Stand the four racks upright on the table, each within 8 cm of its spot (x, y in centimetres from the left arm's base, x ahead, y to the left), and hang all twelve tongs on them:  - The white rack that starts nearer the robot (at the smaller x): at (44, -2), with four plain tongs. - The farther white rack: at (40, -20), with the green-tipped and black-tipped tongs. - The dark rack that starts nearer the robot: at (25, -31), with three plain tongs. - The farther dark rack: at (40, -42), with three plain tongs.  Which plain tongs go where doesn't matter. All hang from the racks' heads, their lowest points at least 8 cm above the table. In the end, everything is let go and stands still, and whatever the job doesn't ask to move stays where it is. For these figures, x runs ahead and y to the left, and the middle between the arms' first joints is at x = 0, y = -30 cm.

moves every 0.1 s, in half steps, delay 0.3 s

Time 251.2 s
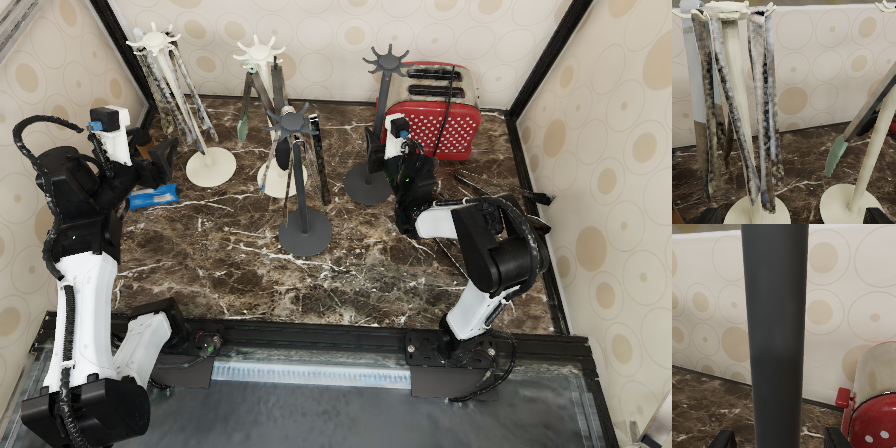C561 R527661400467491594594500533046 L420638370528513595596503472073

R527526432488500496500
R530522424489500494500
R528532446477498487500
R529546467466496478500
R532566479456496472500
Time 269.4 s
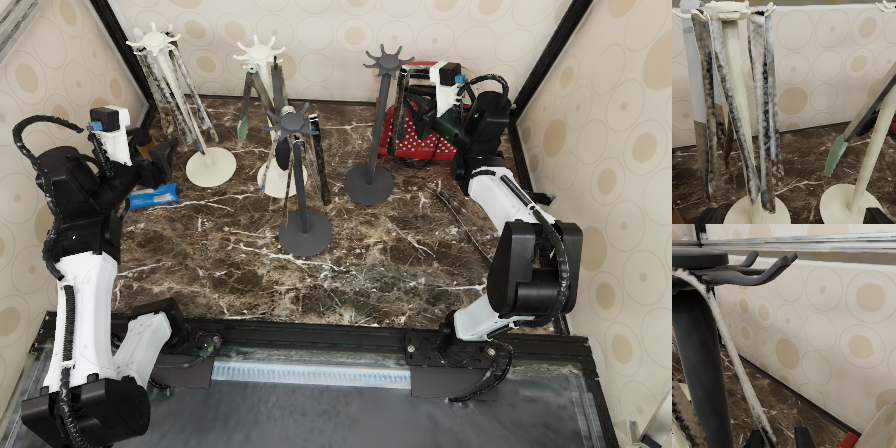C561 R539636401431498572572499569015 L420638370528513595596503472073

R492492507497466500500
R493494502497474500500
R496496499497484500500
R498494496496492499500
R500494500
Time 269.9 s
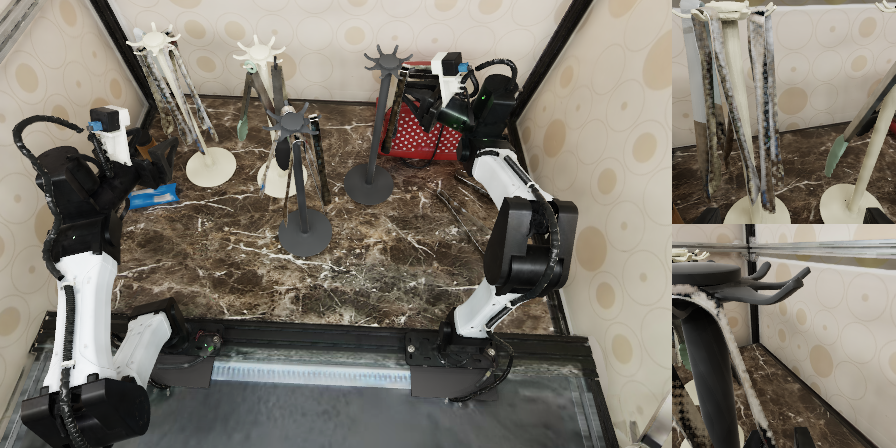C561 R538635403417497555555499583015 L420638370528513595596503472073

R502494504
R503494505
R503496505
R503500505
R502502504
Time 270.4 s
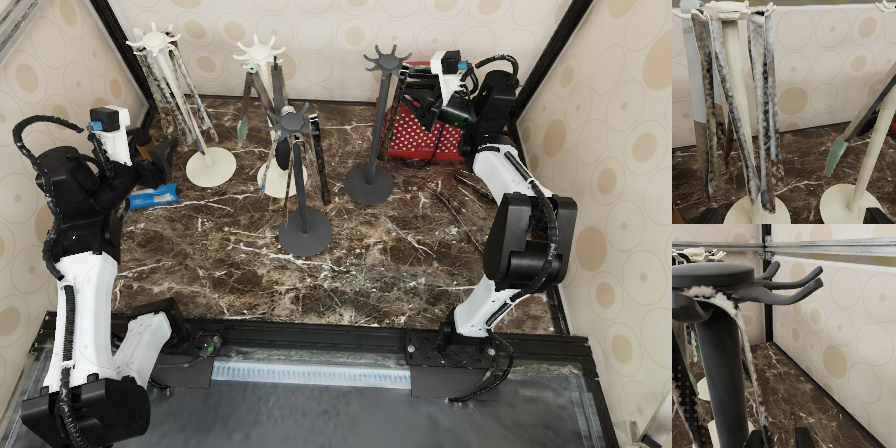C561 R537635402414498550550500586015 L420638370528513595596503472073

hold
hold
hold
hold
hold
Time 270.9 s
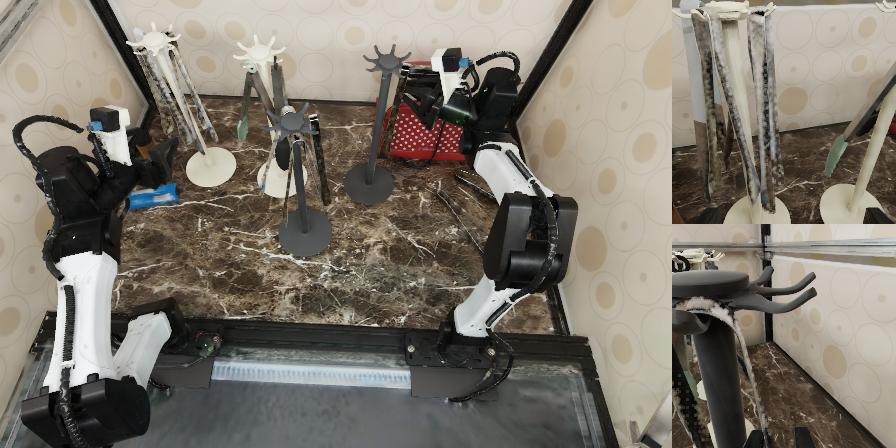C561 R537634402414499550550500586015 L420638370528513595596503472073

hold
R525500494
R550500486
R569510481497504497500
R571520475492508494500
R558542470484512487500
R544558464477514481500
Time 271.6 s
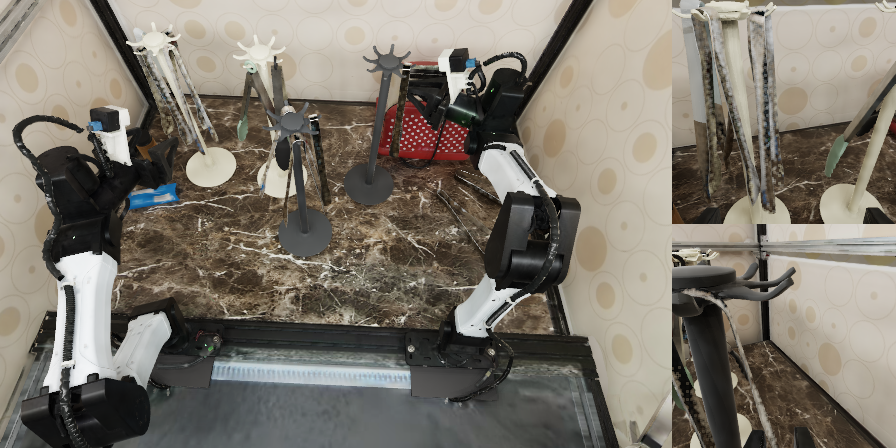C561 R541634403414499551551500586015 L420638370528513595596503472073

R534574461472516475500
R532588464467518471500
R519570469475512477500
R519568469474512474506
R524566468474512471506
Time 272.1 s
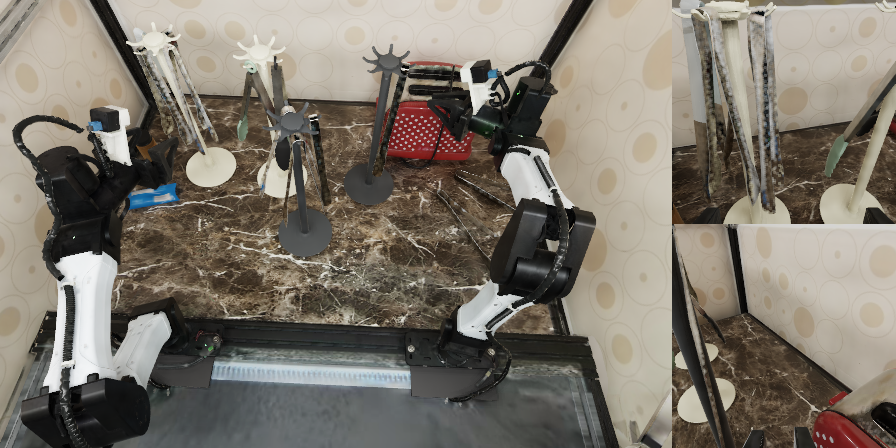C561 R556643401422513561562504578015 L420638370528513595596503472073

R529568464471512466505
R534568461469512462500
R535568459467510461500
R537572458465508461500
R539574455463506460500
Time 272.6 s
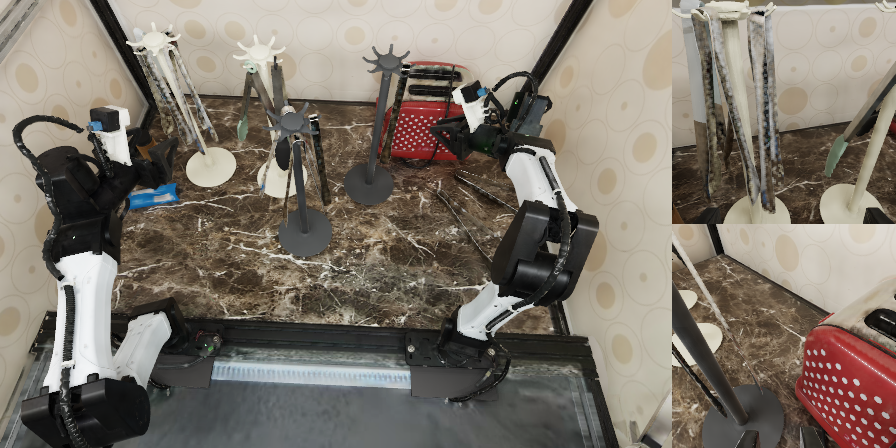C561 R561658397432537563570507571022 L420638370528513595596503472073

R541578456462506461500
R542582454459506462505
R545582454458504463505
R545576454458504463505
R546570452459502465500
